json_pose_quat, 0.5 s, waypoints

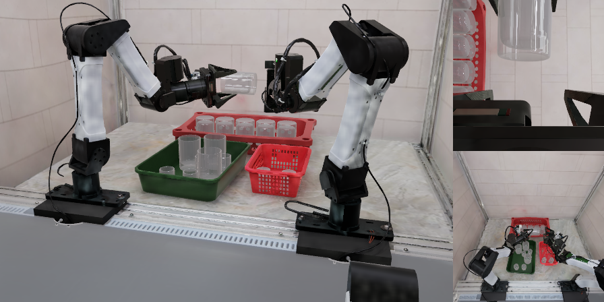R 357 -92 263, 94 33 -1, 1 0 100, 93. L 357 24 258, 54 -83 11, 22 2 -98, 65. Camera -870 -264 489, 92 23 -33, 24 -97 0
{"right": {"position": [0.357, -0.092, 0.263], "rotation": [0.406, 0.410, 0.580, 0.575], "gripper": 0.093}, "left": {"position": [0.357, 0.024, 0.258], "rotation": [0.281, -0.127, 0.656, -0.689], "gripper": 0.065}}

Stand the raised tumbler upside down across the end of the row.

{"right": {"position": [0.358, -0.091, 0.270], "rotation": [0.409, 0.409, 0.572, 0.581]}, "left": {"position": [0.359, 0.026, 0.268], "rotation": [0.297, -0.123, 0.641, -0.697], "gripper": 0.055}}
